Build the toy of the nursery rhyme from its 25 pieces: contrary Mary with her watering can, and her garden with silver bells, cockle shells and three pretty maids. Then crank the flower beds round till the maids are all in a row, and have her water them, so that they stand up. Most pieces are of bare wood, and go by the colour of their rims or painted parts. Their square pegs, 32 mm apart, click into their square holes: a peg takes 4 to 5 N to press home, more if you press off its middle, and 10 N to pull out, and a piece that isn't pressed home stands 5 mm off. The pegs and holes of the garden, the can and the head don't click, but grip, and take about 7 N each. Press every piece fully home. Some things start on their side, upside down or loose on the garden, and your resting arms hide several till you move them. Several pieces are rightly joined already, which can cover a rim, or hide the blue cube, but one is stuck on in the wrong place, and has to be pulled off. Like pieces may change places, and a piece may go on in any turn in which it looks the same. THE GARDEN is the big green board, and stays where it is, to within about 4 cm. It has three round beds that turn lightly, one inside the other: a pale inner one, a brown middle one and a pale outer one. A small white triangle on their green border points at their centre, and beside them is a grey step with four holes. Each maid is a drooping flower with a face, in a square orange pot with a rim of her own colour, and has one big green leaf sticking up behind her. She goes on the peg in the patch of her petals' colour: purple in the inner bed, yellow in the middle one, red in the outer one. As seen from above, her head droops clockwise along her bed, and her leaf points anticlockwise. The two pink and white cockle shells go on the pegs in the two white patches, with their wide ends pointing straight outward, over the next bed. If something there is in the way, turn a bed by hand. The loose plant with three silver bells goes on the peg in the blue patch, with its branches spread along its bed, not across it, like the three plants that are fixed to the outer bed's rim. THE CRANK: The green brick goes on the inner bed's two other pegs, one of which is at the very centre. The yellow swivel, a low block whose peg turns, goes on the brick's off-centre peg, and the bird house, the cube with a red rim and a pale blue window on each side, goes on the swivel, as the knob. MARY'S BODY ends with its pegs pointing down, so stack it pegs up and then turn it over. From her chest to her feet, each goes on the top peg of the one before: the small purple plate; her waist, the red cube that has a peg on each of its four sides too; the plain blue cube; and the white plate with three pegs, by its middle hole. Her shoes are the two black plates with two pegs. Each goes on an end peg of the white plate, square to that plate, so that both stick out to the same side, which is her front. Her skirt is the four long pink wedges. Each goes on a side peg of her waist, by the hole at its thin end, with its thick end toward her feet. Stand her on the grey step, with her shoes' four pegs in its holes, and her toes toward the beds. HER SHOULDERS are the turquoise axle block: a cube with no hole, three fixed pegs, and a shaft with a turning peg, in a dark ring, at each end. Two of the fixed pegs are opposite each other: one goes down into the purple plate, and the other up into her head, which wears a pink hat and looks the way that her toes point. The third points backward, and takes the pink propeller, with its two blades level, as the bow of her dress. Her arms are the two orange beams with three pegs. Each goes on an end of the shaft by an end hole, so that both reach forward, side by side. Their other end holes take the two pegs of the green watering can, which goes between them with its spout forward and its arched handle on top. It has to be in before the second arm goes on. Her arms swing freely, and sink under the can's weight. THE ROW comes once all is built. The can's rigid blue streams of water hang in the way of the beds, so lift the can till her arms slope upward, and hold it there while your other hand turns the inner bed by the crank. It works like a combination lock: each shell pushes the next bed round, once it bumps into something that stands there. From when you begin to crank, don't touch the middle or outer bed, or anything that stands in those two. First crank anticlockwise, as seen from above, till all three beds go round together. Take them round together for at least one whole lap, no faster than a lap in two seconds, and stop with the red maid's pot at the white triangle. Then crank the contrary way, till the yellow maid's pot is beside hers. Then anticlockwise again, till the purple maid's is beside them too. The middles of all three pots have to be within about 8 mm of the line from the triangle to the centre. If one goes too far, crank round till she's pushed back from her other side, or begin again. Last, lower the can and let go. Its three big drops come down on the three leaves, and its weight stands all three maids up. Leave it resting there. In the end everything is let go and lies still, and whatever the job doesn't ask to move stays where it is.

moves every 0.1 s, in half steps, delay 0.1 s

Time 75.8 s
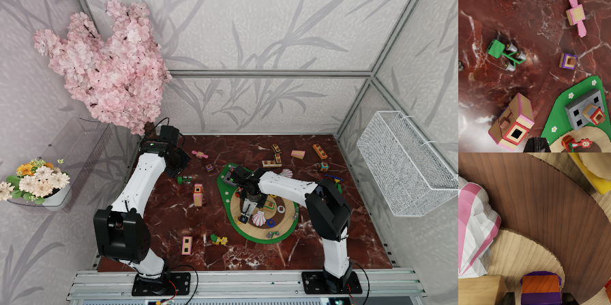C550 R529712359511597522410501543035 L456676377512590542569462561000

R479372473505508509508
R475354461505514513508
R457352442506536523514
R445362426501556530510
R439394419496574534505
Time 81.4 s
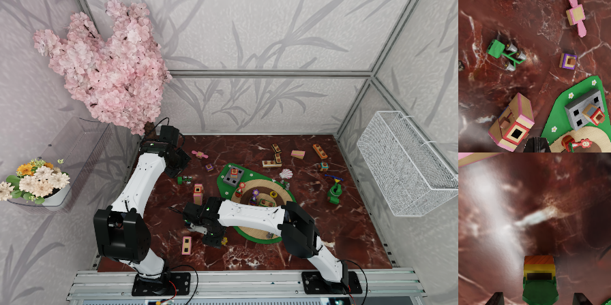C550 R489714318499600501527500596052 L456676377512590542569462561000

R501544502
R501536502
R504532502
R507530499498496494500
R508530501498496494500
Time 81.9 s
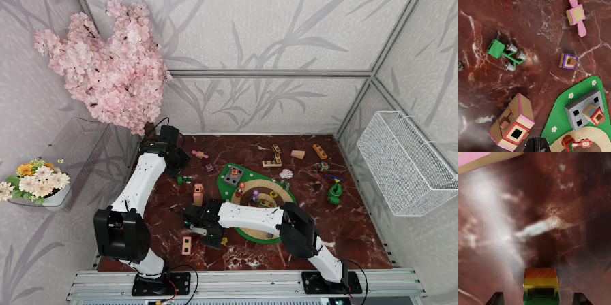C550 R488715318497600501526499596052 L456676377512590542569462561000

R509530498498496494500
R509530498498496494500
R509530498498496494500
R510530500498496494500
R510530500498496494500
R508526501498498494500
R506524501498498494500
R506524501
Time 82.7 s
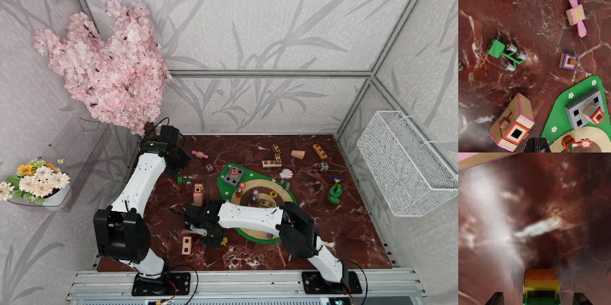C550 R489716318497600501525499597052 L456676377512590542569462561000

R507522502
R506522501
R506522501
R507524502
R507522502
R506522501
R507524502
R507522502
R507522502
R506522501
R506524501
R507522502
R507522502
R507524505
R508524507499500496500
R508522507499500496460
R507524505498500494460
R508524504498500494466
R508522504498500494476
R507522502498500494476
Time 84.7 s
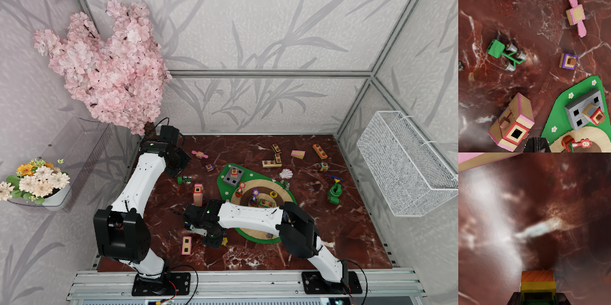C550 R488716318497600501525499597025 L456676377512590542569462561000

R507522502498500494476
R507522502498500494490
R508524504498500494490
R508522504498500494490
R507522502498500494490
R507522502499500493490
R507522502499500493490
R507522502498500494490
R507522502
R507522502498500494490
R507522502
R507522502498500494490
R507522502498500494490
R507522502498500494490
R507522502498500494490
R507522502498500494490
R507522502498500494490
R507522502
R507522502
R507522502
R504484502500500500490
R501446502501500504490
R513412520502504506490
R526380540502508509490
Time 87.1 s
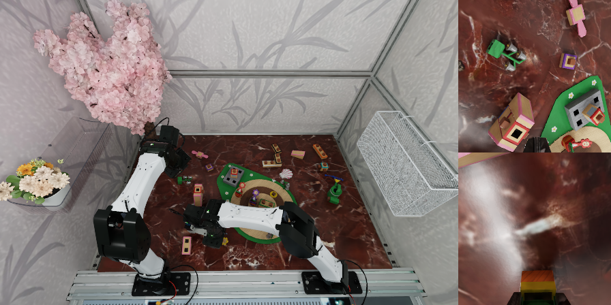C550 R489714318499600501525499597025 L456676377512590542569462561000

R549374569503514510490
R569372585503518510490
R586388593505520509490
R590404592505520509490
R596424587503520508490
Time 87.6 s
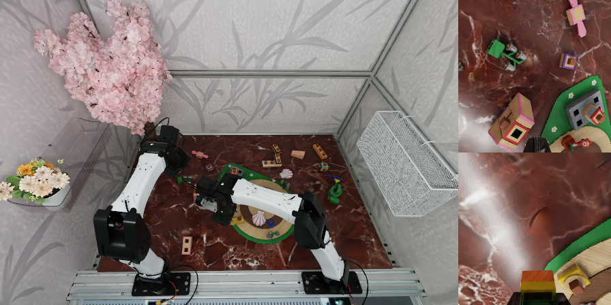C550 R501698337496600502539499592025 L456676377512590542569462561000

R599436585503520508490
R605450578502520506490
R610460572502520506490
R613470566502520506490
R613474564503522508490
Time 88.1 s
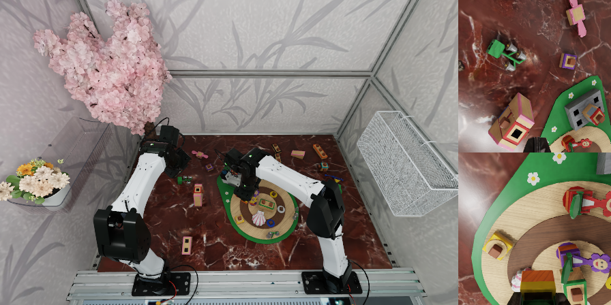C550 R526693357497600502557500582025 L456676377512590542569462561000

R612484562506522508490
R608494560506522508490
R599514552506518508490
R590528546507516509490
R562540533507510509490
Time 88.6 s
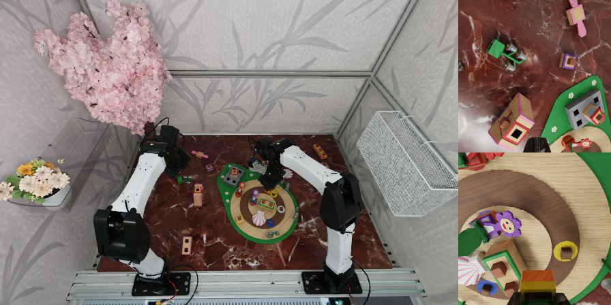C550 R550701368499600499571501571025 L456676377512590542569462561000

R537542527510504510490
R509528524513500510490
R494520518513498510490
R487500515512498509490
R487490510509498505490
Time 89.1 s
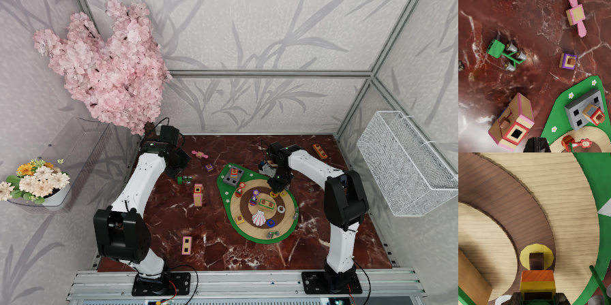C550 R554709370497600501572501569025 L456676377512590542569462561000

R488484507508498504490
R492484506507500505490
R494484505507500505490
R492484503507500505490
R492484503505500503490
R492484503505500503490
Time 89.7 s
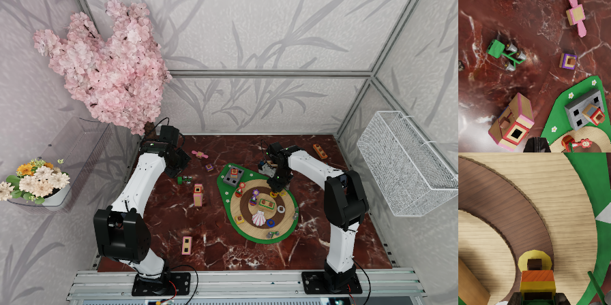C550 R554709371497600502572501569025 L456676377512590542569462561000

R494484502505500503490
R494484502505500503490
R494484502505500503490
R494484502505500503490
R494484502505500503490
R494484502505500503490
R494486502505500503490
R494486502
R496488501
R496492498
R496492498
R496492498
R496492498
R496494498
R496492498
R496494498
R498494497
R499496498
R499496498
R499496498
R499496498
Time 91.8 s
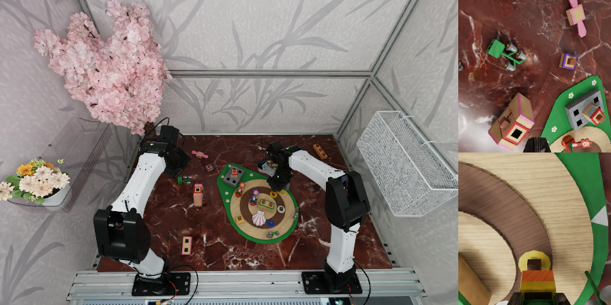C550 R553707372496600504572500569025 L456676377512590542569462561000

R496500498501498502490
R493504498501496502490
R493508498
R493510498501494502490
R497508500
R497506500
hold
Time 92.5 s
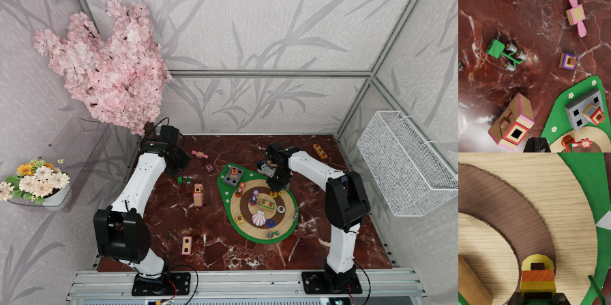C550 R553708371495600505571500570025 L456676377512590542569462561000

hold
R500506500
R502508499
R502510499
R502512499
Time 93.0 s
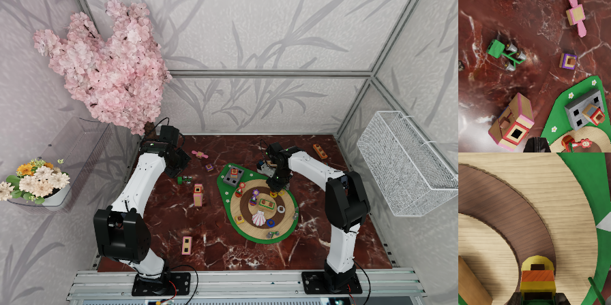C550 R552709371495600505570500571025 L456676377512590542569462561000

R502508499
R502508499
R502506499
R502504499
R502504499
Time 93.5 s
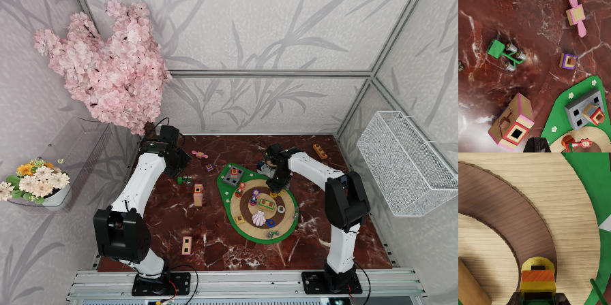C550 R553710371495600505570500571025 L456676377512590542569462561000

R502504499
hold
R502504499
R502504499
R502504499
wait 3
R503506500500502497490
R503510500
R503512500
R502512503
R502510503
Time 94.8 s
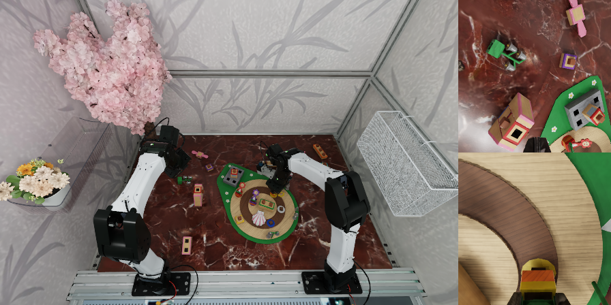C550 R553711371495600505570500571025 L456676377512590542569462561000

R502510503
R502512503
R501512502
R503512500
R503512500
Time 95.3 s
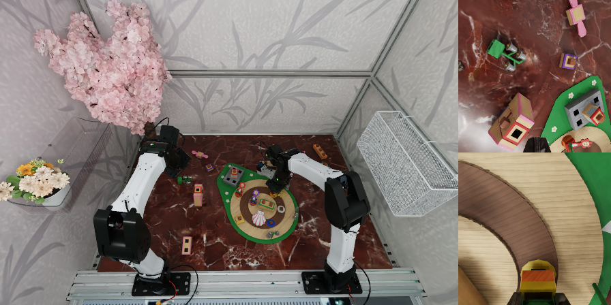C550 R552711371494600505570500571025 L456676377512590542569462561000

R503510500
R504510499
R504510499
R504510499
R504510499
R504510499
R503510500
R503508500
R502508499
